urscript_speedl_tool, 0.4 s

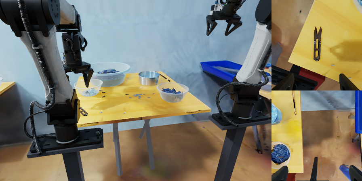R 385 50 812, -10 90 42, 98 2 18, 94. L -229 237 599, 0 100 -1, 76 0 65, 70. Camera 346, 0 39 92, 100 0 0

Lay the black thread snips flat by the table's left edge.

halt
